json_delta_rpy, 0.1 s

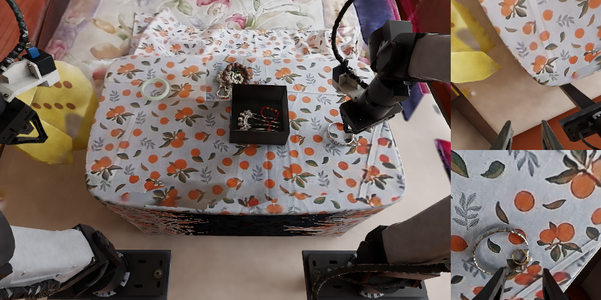R 306 -270 42, 15 -9 -98, 40 -91 15, 40. L 210 351 163, 13 -9 -99, -50 -86 1, 32. Camera -34 23 565, 47 0 -88, 0 -100 0

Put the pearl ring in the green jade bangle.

{"right": {"position": {"x": 2.0, "y": -1.5, "z": -7.6}, "rotation": {"roll": 0.1, "pitch": 1.4, "yaw": -0.6}, "grip": 0.42}, "left": {"grip": 0.33}}
